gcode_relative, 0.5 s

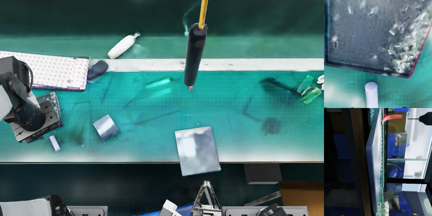R 85 -104 10, 99 -8 -8, 7 -1 100, 58. L 225 307 50, 1 0 -100, 52 -86 0, 42. Camera 3 -2 720, 40 1 -92, 0 -100 -1

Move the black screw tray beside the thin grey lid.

T1 G91 G1 X0.0 Y0.0 Z0.0 A0.0 B0.0 C0.0 S56.4
T2 G91 G1 X41.9 Y21.1 Z10.2 A-0.2 B0.3 C-6.7 S79.0
